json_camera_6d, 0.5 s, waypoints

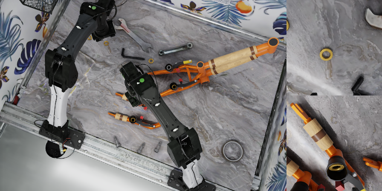R -18 7 1098, -5 18 98, 84 -53 14, 32. L -169 -268 1187, 4 13 99, 95 -32 1, 39. Camera 1181, 0 -25 -97
{"right": {"position": [-0.018, 0.007, 1.098], "rotation": [-0.547, -0.828, 0.125, 0.836, -0.532, 0.135], "gripper": 0.032}, "left": {"position": [-0.169, -0.268, 1.187], "rotation": [-0.317, -0.938, 0.141, 0.948, -0.319, 0.005], "gripper": 0.039}}

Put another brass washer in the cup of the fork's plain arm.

{"right": {"position": [-0.018, 0.004, 1.094], "rotation": [-0.547, -0.830, 0.110, 0.835, -0.532, 0.139], "gripper": 0.031}, "left": {"position": [-0.180, -0.263, 1.219], "rotation": [-0.287, -0.949, 0.132, 0.957, -0.279, 0.076], "gripper": 0.040}}
